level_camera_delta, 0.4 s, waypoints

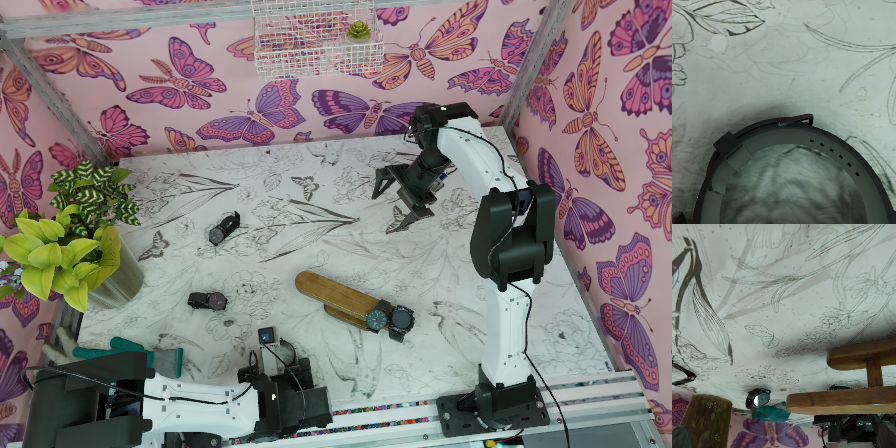R 97 718 488, -51 84 -19, 53 13 -84, 89. L -134 848 203, -7 75 66, 99 -3 15, 88. Camera 865, -2 84 54, 100 2 0

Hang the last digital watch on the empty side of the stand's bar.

R501501499499501500501 L502496505503500499501
